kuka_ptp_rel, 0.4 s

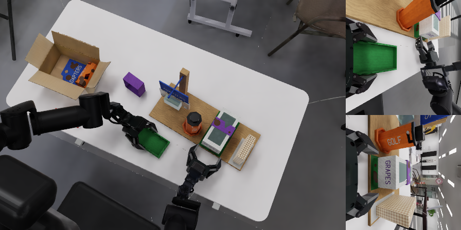R joints -3 -30 33 -67 -37 -23 -19, 496 -311 31, 96 -6 -26, -6 -100 0, 95. L joints -39 15 -66 -59 7 9 -49, 419 -76 15, -6 -72 -69, -100 8 0, 81. Camera 188 -314 1340, 27 15 -95, 49 -87 0

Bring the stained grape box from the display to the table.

R: PTP_REL {A1 -2.34, A2 1.54, A3 0.02, A4 3.61, A5 0.05, A6 -0.31, A7 1.49}
R: GRIP(95.8)
L: GRIP(40.1)
